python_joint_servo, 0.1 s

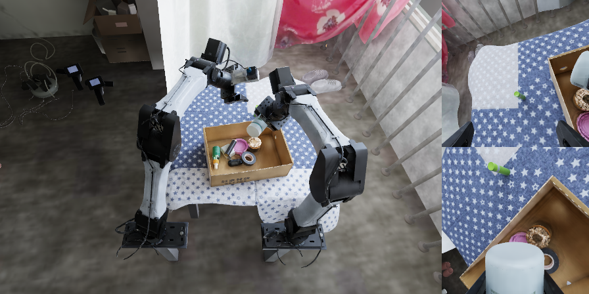R joints 12 91 79 -54 -6 54, 361 -132 176, 37 19 -91, -57 -73 -38, 48. L joints -22 120 113 -44 36 63, 457 -64 227, 25 -74 -62, -93 -1 -37, 80. Camera -198 34 901, 52 -2 -85, 1 -100 2
right.servo_j([0.215, 1.588, 1.378, -0.949, -0.109, 0.937])
right.gripper.move(0.048)
left.servo_j([-0.390, 2.091, 1.980, -0.768, 0.634, 1.098])
left.gripper.move(0.080)

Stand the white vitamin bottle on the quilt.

right.servo_j([0.118, 1.673, 1.579, -0.966, -0.399, 1.408])
right.gripper.move(0.005)
left.servo_j([-0.329, 2.035, 2.144, -1.068, 0.831, 1.567])
left.gripper.move(0.094)
